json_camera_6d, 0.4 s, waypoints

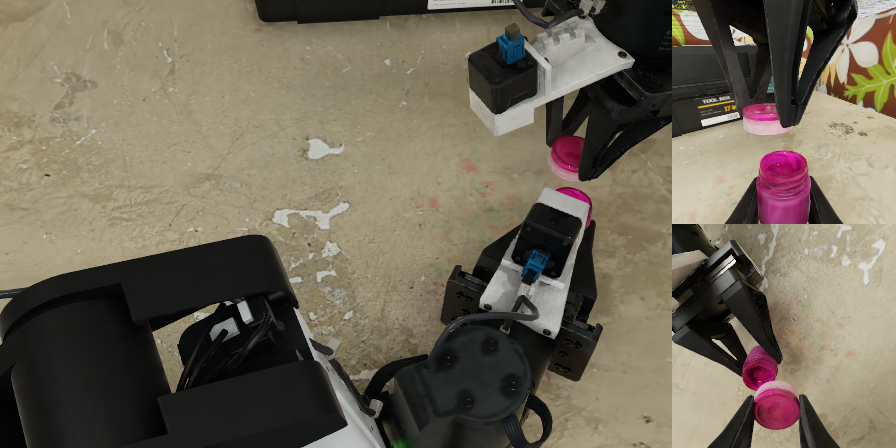R 162 -52 718, -24 71 66, -47 -68 56, 34. L 156 5 747, 45 -76 46, 90 38 -23, 33. Camera 716, 0 -54 -84
{"right": {"position": [0.162, -0.052, 0.718], "rotation": [-0.851, 0.175, -0.494, -0.467, -0.683, 0.562], "gripper": 0.034}, "left": {"position": [0.156, 0.005, 0.747], "rotation": [0.006, -0.517, -0.856, 0.895, 0.384, -0.226], "gripper": 0.033}}

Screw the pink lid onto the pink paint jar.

{"right": {"position": [0.163, -0.040, 0.713], "rotation": [-0.837, 0.153, -0.525, -0.487, -0.646, 0.588], "gripper": 0.015}, "left": {"position": [0.156, 0.005, 0.747], "rotation": [0.004, -0.517, -0.856, 0.895, 0.384, -0.227], "gripper": 0.027}}
